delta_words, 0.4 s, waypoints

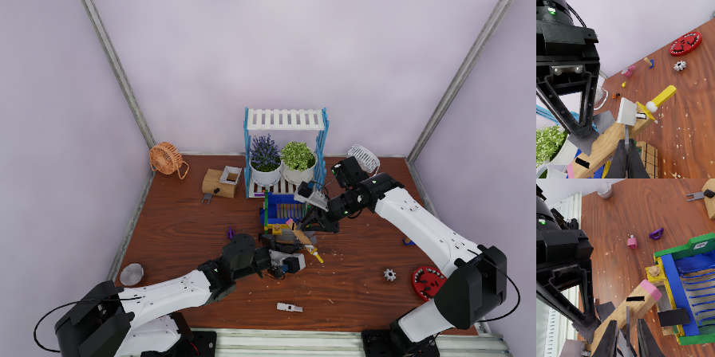R 99 657 373, -75 66 -7, 14 26 96, 19. L 78 680 318, 90 20 39, 17 66 -73, 3. Camera 882, 0 77 63, 100 0 0

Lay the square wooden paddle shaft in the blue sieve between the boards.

R right 0 tipaway 0 close 19 L right 0 close 3
